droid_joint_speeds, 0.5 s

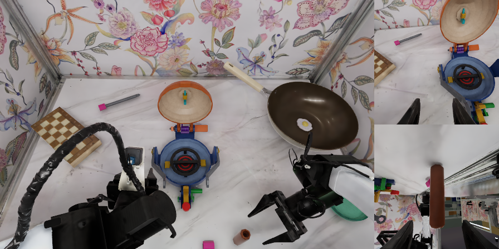R joints -1 80 42 -80 -47 54, 119 -183 103, -31 74 -60, -92 -38 0, 64. L joints -68 65 48 -38 -53 -46, 222 111 195, 87 -1 -49, -5 -100 -6, 43. Camera 8 8 696, 58 -1 -81, 0 -100 1

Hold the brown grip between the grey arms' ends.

[0.00, 0.00, 0.00, 0.00, 0.00, 0.00, 0.31, 0.68, -0.29, -0.10, 0.17, 0.60, 0.89, 0.54]
